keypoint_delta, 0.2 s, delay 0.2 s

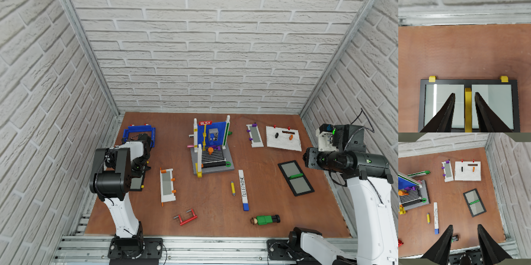R 411 606 366, 8 83 56, 99 1 -15, 42. L -323 877 440, -49 87 -2, 1 2 100, 33. Camera 897, 1 78 62, 100 -1 0

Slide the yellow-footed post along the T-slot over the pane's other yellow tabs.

R500500500496500501504500499 L500500502500498501500501511
